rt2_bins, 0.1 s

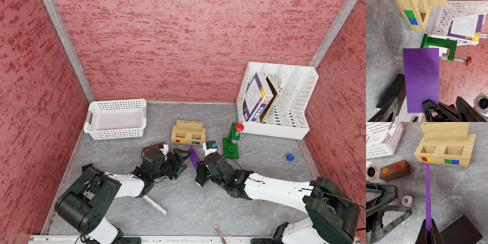R 291 -15 107, 67 41 -62, 27 -91 -31, 6. L 307 39 110, 51 -79 -33, 25 -23 94, 77. Camera -128 71 884, 64 -2 -77, 0 -100 2

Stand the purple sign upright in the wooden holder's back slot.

0 128 128 128 128 128 128 255 128 128 128 128 128 128 42
